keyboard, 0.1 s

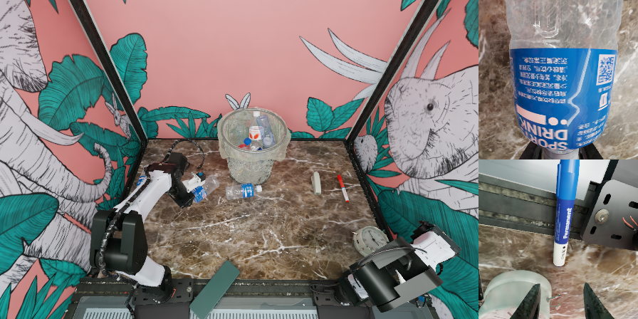R 484 801 180, -14 99 -2, -97 -14 -20, 39. L -205 769 415, 9 99 13, 71 3 -70, 30. Camera 884, 0 77 64, 100 -1 0

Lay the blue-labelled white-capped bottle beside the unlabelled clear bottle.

R> d3 f11 w2 l1 z6 L> a15 f3 w7 q6 x19
